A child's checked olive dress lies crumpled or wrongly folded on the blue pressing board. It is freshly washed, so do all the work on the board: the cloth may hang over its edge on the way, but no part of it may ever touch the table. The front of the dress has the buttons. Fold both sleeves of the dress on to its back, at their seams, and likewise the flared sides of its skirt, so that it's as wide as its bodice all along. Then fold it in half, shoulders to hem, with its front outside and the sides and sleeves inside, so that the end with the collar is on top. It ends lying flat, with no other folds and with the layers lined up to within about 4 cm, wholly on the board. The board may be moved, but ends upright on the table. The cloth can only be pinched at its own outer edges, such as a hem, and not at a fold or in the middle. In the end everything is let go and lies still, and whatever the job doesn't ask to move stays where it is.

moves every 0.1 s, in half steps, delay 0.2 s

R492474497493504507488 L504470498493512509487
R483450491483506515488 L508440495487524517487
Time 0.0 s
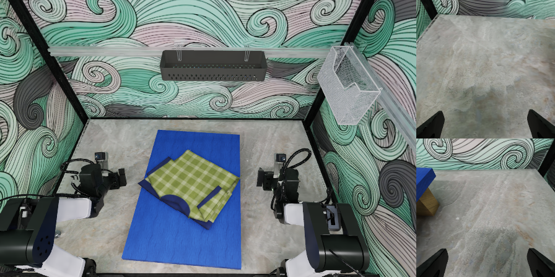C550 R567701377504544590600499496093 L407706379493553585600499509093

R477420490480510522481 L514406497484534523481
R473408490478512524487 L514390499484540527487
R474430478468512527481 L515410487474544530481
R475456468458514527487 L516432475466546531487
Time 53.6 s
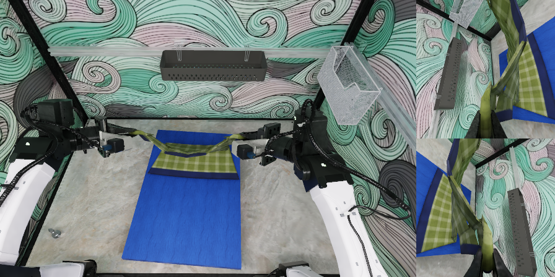C550 R524628356430536562503415553011 L451631363581535546497582442011

R486568431473496508490 L500556432478506498490
R486568429474496506490 L498558430480506498490
R487562435476496506490 L499552436482506497490
R485564433476496506490 L499550434484504497490
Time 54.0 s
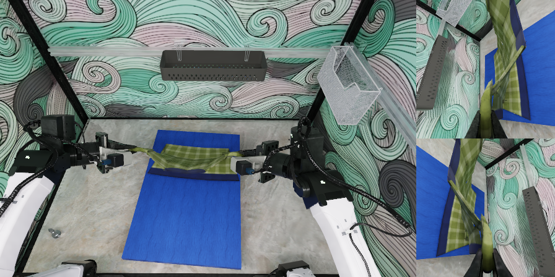C550 R524637348429541558505422562011 L450640354581541541496574433011

R486566431476496506490 L499552434486504497490
R487560439478496506490 L499546440486504497490
R489560439480496506490 L497544442486504497490
R487558441480496506490 L498542446488504497490
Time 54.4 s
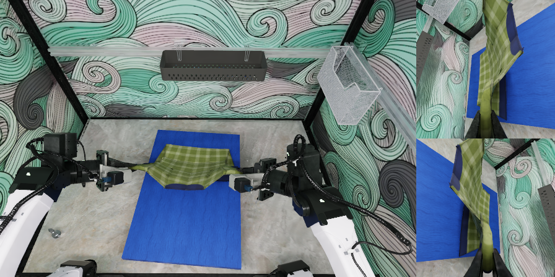C550 R522646338429545554505427568011 L450649344581545538496569427011

R487562441480496506490 L497548444486504497490
R488542457484496505490 L500530456490506497490
R491536465486498505490 L501524464492506497490
R491534467486498505490 L501522468492504497490
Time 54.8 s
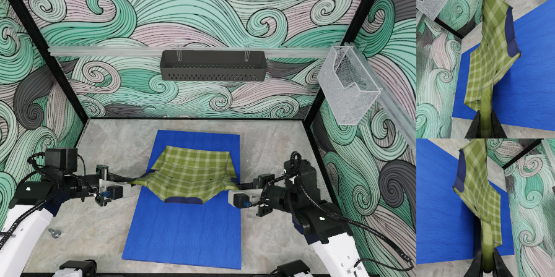C550 R522653331428548551505431573011 L449656337580548535495564423011

R491538465486496505490 L501526464492504495490
R491534467486496505490 L501520466492504495490
R491528469488496505490 L502516470494504495490
R490530471488496505490 L504514474494506495490
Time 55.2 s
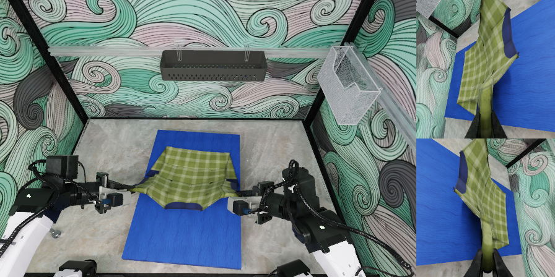C550 R522657328428549550506434575011 L448660333580549534495562422011

R492530471488496505490 L504514474494506495490
R492530473488496503490 L504512474494506495490
R492526475490496503490 L504510474494506495490
R490524479490496503490 L504506478494506495490
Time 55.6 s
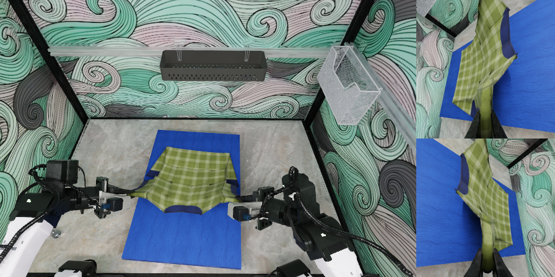C550 R521659325428549549507434575011 L448663331580550533495561421011

R493520483490496503490 L505502482496504494490
R493516485490496505490 L505502484496504494490
R493514487492496505490 L505502486496504494490
R493514485492496505490 L505500486496504494490
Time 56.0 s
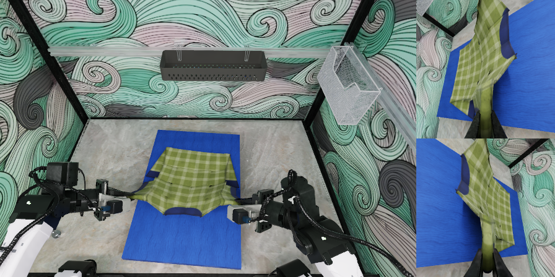C550 R521660324428549549507435576011 L448664330580551533495560420011

R493516487492496505490 L505500488496506494490
R493510487494496502490 L505500488498504494490
R493504491496494502490 L507498489498504494490
R495500492498496502490 L507496491500504494490
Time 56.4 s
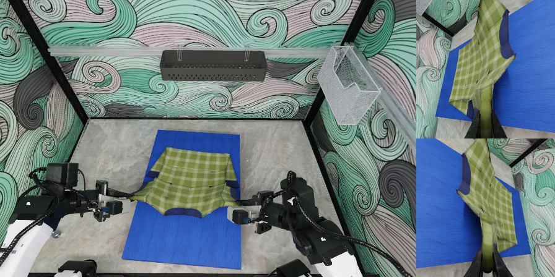C550 R521662323428550548508437577011 L448664329580551532495559419011

R498500494 L506494496
L504496498
hold
hold
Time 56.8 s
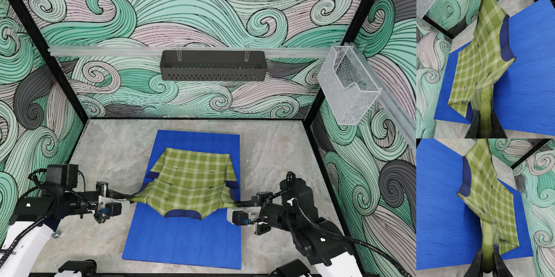C550 R520662322427550547507438578011 L448664328581549531495559419011

hold
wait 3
R502464522510500499490 L502464522510500501490
R503430542518500499490 L504430544520500498490
R505396560528498498490 L505394562530500498490
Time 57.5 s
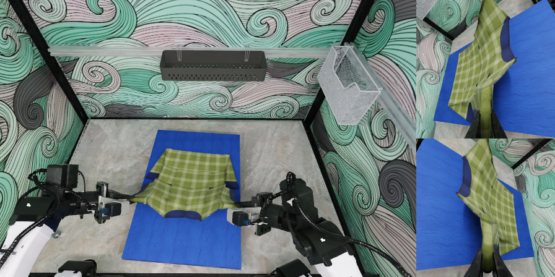C550 R520662322427550546507438578011 L449664328582549530495559419011

R506378570536498497490 L506382570534500497490
R505380566540496497490 L508382570534500497490
R505382564540496497490 L507382568534500497490
R507378566542496495490 L508382570536500497490
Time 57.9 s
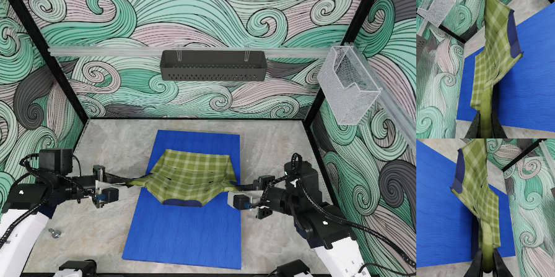C550 R521648330427546551507431572011 L449650337582544536495569427011

R508374570546498494490 L508380570538498495490
R508372574552498494490 L508378574544498494490
R508378580556498493490 L510376577550500494490
R510370579562498495490 L511374581552500494490
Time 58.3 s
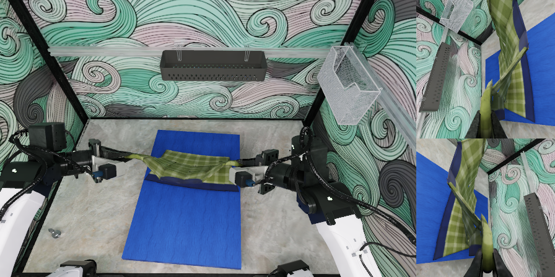C550 R521632341427539557505421561011 L450634348583536543496580440011

R511364583566500495490 L511372583556500493490
R511362585566500493490 L511366583558500493490
R511360585568500493490 L513364583560498493490
R513360587568500493490 L513364583560498493490
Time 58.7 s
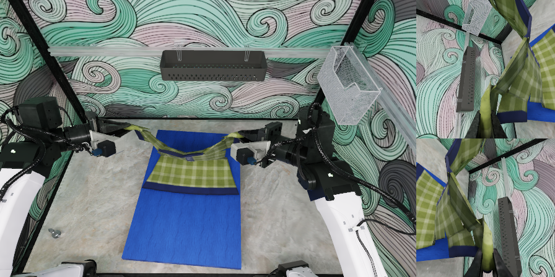C550 R522617354427526564503409541011 L450617361583524550498592460011

R513364585568502493490 L511366583559498491490
R513372587568502493490 L509374588559498491490
R515380589570502492490 L509382592559496491490
R518388593570504492490 L510390594559496491490
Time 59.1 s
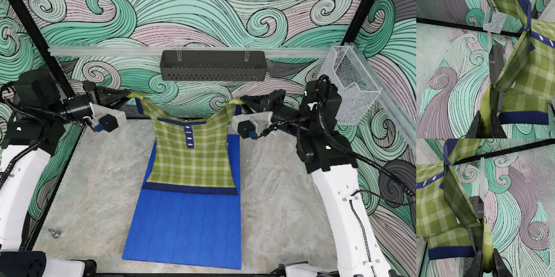C550 R523599367427510568501401516011 L452601375584508553500599486011

R520392595570504494490 L510394594559496491490
R519404591568506495490 L509406590559496491490
R521414587566506495490 L509418584557496491490
R516432555552506496490 L506440552541496491490
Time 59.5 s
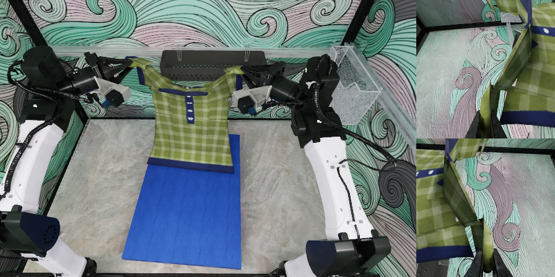C550 R523588383426494567499401490011 L453588391585492552502599512011

R518448549550506496490 L506458548537496491490
R518460549550506496490 L506468550539496491490
R519462539544508496490 L505468540533496491490
R520474547540508497490 L506480546529494490490
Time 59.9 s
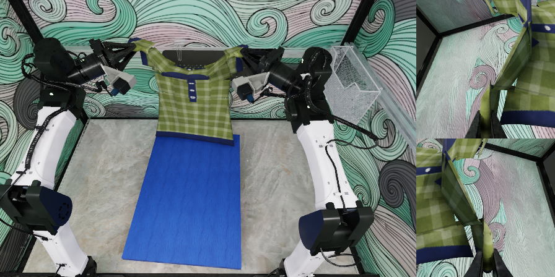C550 R524583393425482564498404471011 L455584401585482549503595531011

R520476545538508499490 L505482542527494490490
R521474542540508499490 L505476540529496490490
R521476532532510499490 L502476530523494490490
R520476526530510500490 L502480526519494490490
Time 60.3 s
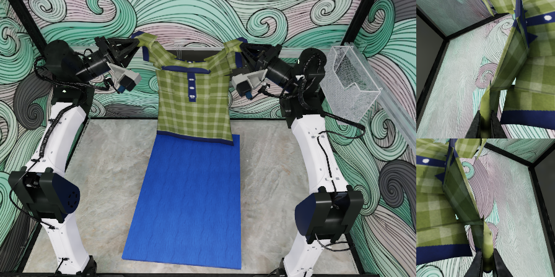C550 R524584400424475560497409459011 L456585409586475545504590543011

R520470520530510500490 L502478522517494491490
R520470522528510500490 L502476522517494491490
R522478526526510500490 L502484524515496491490
R522484526522510500490 L502490526511496491490
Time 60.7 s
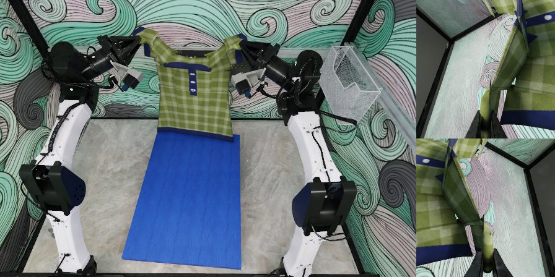C550 R524584404424470558497413451011 L456584412585470543505586551011

R520486526522510500490 L502492528511496491490
R520484526522510500490 L502490526509494489490
R520482520520510500490 L502488520507494489490
R519482514516510501490 L501486514505494490490
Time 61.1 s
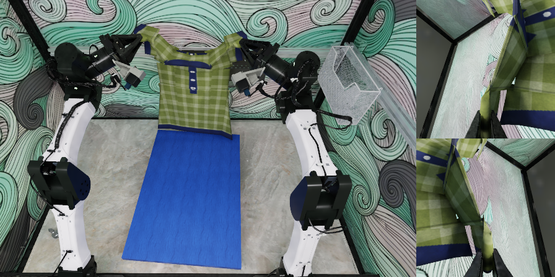C550 R524584407424467556496416446011 L456585415586468541505583556011

R521482510514510501490 L499484510503494490490
R521480508512510501490 L499482510503494490490
R521482510512510501490 L499484510501494490490
R521482510512510501490 L499486510501494490490
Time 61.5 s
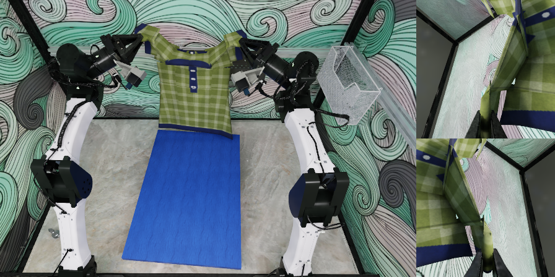C550 R524584408424466555496417444011 L456585416586467540505582557011

R517488511508510501490 L499490512499494490490
R513494511504508502490 L497494514499494492490
R507496509502506504490 L495496512498496494490
R504498506 L495496506
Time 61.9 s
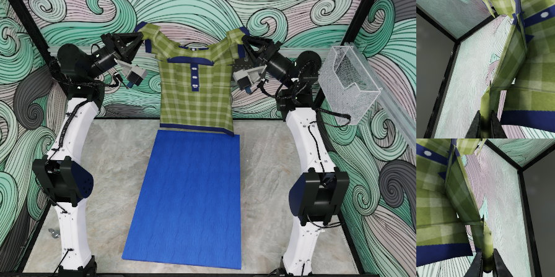C550 R526582408425464555495420440011 L457584416585464540507581558011

R504498504 L496496500
hold
hold
hold
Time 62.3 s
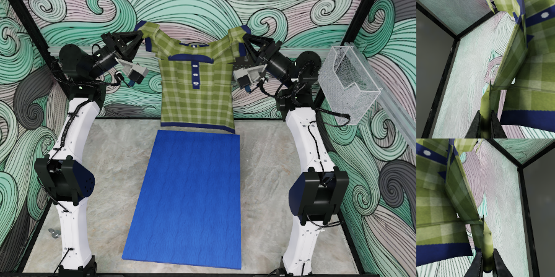C550 R527582409426462556494421439011 L457583418583463542508581558011

hold
hold
hold
hold
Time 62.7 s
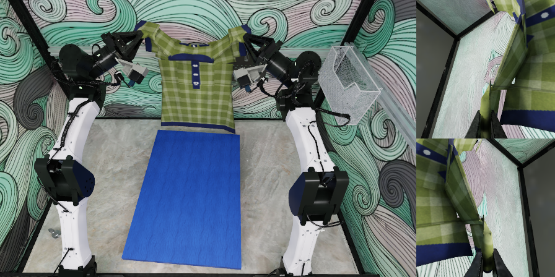C550 R527582409427462556494421439011 L456583418583463542508581558011

hold
hold
hold
hold
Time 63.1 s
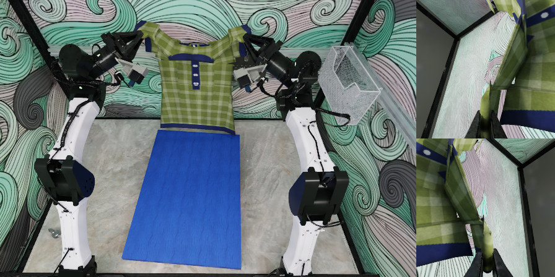C550 R527582409427462556494421439011 L456583418583463542508581558011

hold
hold
hold
hold
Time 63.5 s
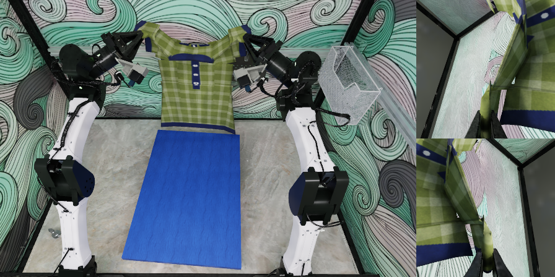C550 R527582409427462556494420440011 L456584418583463542508582557011

L502498496
hold
hold
hold
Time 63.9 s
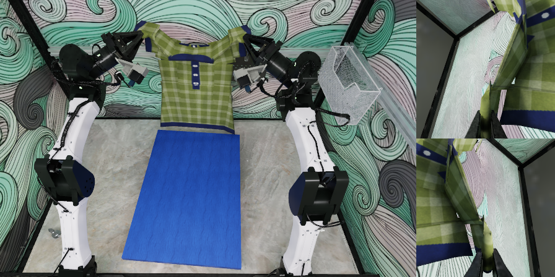C550 R527582410427462557494420440011 L456584418583463542508582557011

hold
hold
hold
hold
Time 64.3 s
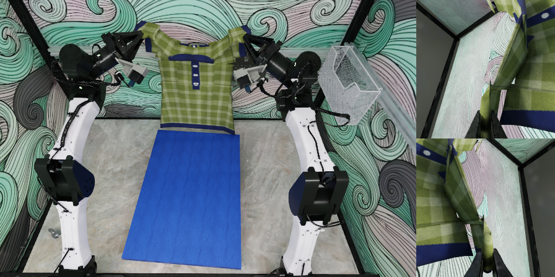C550 R527582410427462557494420440011 L457584418583463542508582557011

hold
hold
hold
hold
hold
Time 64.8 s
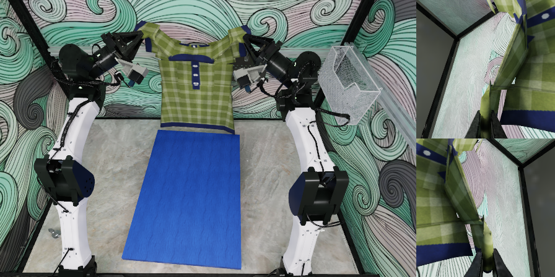C550 R527582410427462557494420440011 L457583418583463541508582557011

hold
hold
hold
hold
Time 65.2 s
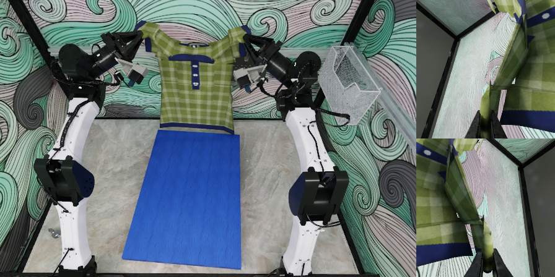C550 R527582410427462557494420440011 L457583417583463541508582557011

hold
hold
hold
hold
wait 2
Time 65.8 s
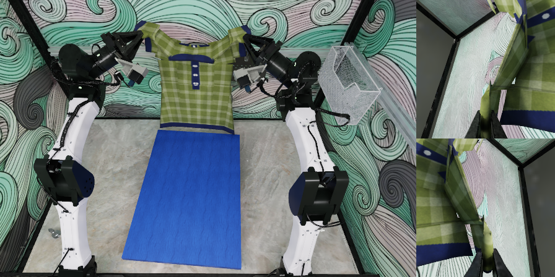C550 R527582410427462557494420440011 L457583417583463541508582557011

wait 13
R500514506492500501490 L501514508492500501490
R501528512484500501490 L501528514484500501490
R501524510484500501490 L501524512486500501490
R500524506478500502490 L500522506480500502490
R500520502476500502490 L500518500478500502490
R500520498474500502490 L500518498476500502490
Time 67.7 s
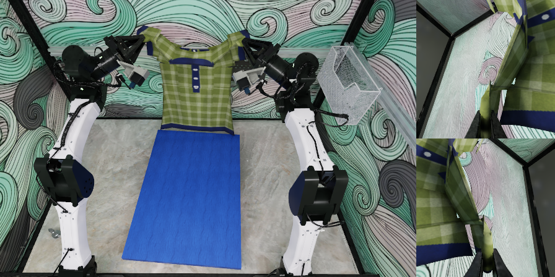C550 R527586412426466559494417445011 L457588420583466544507585552011

R502510496480500504490 L500508496484500501490
R502508494482500503490 L500510498484500501490
R502510494482500503490 L500516500482500501490
R502512494478502504490 L500520500478500502490
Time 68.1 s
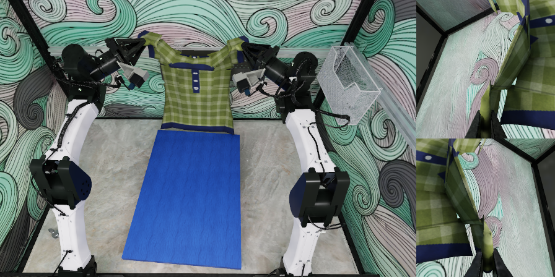C550 R527590412426472562495412454011 L457590420584471547506590544011

R502512494476502504490 L500518498478500502490
R502510494478502504490 L500516496480500502490
R502504494484502503490 L500508496486500501490
R502500496490502503490 L500504498492500501490
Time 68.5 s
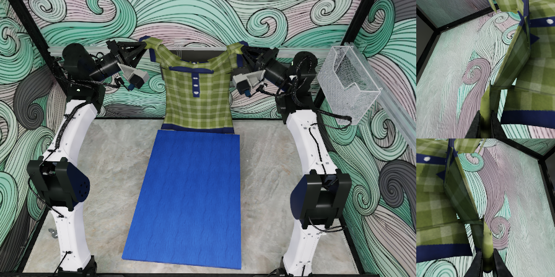C550 R527593412426477564496408462011 L457594420584477549506594535011

R502496496494502502490
R502494496
R502490494 L500496496
R502490494 L500496496
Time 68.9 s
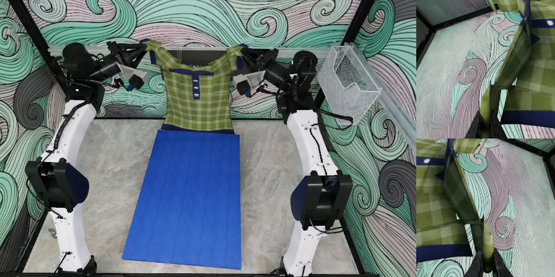C550 R527594412426480565496406467011 L457595420584479550505595530011

R502490494 L500494496
R500490496 L500494496
R500494498 L500494496
L500496496
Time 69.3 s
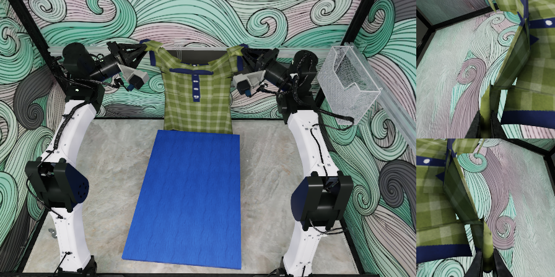C550 R527594412427480565496405468011 L457595420584480550505595530011

L500496498
hold
hold
hold
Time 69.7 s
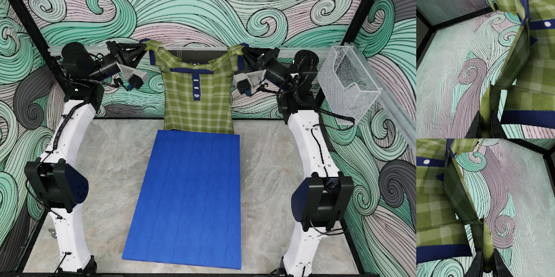C550 R528593412427480566497405468011 L457594419584480550505595530011

hold
hold
hold
hold
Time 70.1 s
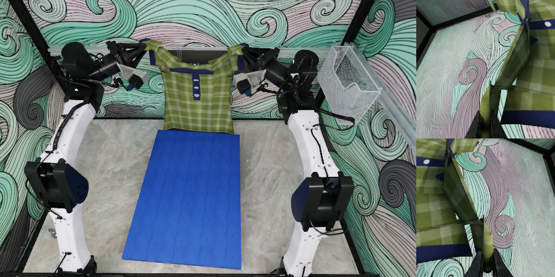C550 R528593412427480566497405468011 L457594419584480550505595530011

hold
hold
hold
hold
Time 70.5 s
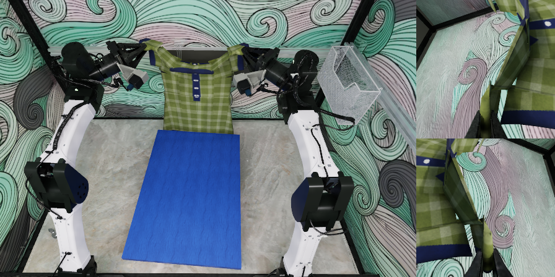C550 R528593412427480566497405468011 L457594419584480550505595530011

hold
hold
hold
hold
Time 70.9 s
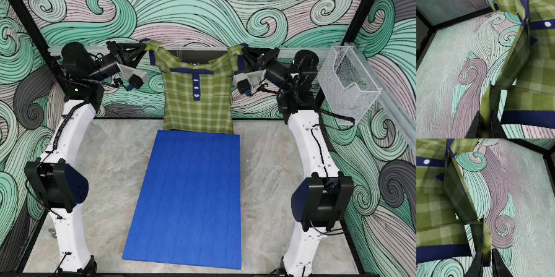C550 R528593412427480566497405468011 L457594419584480550505595530011

hold
hold
hold
hold
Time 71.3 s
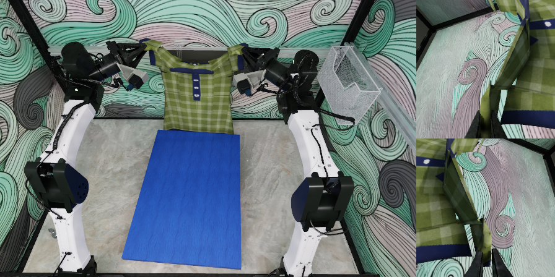C550 R528593412427480566497405468011 L457594419584480550505595530011

hold
hold
hold
hold
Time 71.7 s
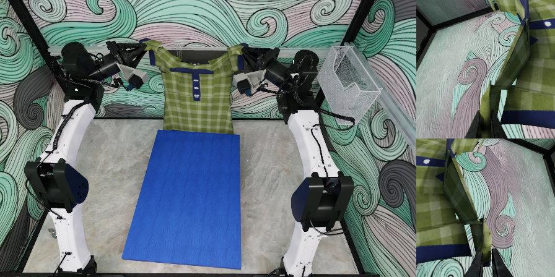C550 R528593412427480566497405467011 L457594419584480550505595530011

hold
hold
hold
hold
